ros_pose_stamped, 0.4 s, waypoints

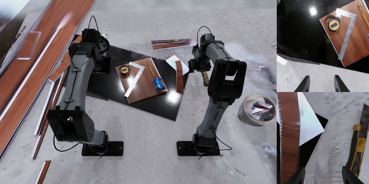R 421 -270 75, 19 2 -98, 10 -99 0, 60. L 318 212 236, 40 -6 -91, -13 -99 1, 41. Camera -165 38 874, 49 2 -87, 0 -100 -2
right_pose: {position: {x: 0.4213, y: -0.2699, z: 0.0748}, orientation: {x: -0.994, y: -0.051, z: -0.095, w: 0.005}}
right_gripper: {position: 0.0600}
left_pose: {position: {x: 0.3184, y: 0.2117, z: 0.2360}, orientation: {x: 0.977, y: -0.061, z: 0.206, w: 0.020}}
left_gripper: {position: 0.0408}

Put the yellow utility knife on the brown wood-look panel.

right_pose: {position: {x: 0.4264, y: -0.3199, z: 0.0898}, orientation: {x: -0.994, y: -0.051, z: -0.099, w: 0.004}}
right_gripper: {position: 0.0599}
left_pose: {position: {x: 0.3194, y: 0.2106, z: 0.2364}, orientation: {x: 0.977, y: -0.061, z: 0.201, w: 0.019}}
left_gripper: {position: 0.0421}
